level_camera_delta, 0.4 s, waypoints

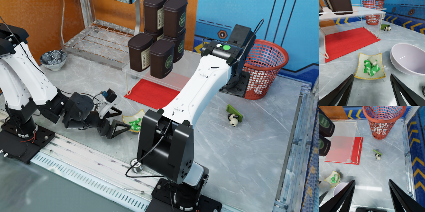R 196 555 675, 20 80 56, 92 4 -39, 72. L -126 740 723, 82 42 39, 44 -2 -90, 79. Camera 807, 0 68 73, 100 0 0

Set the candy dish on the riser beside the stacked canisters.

R508482500505507494501 L503503502502499502501
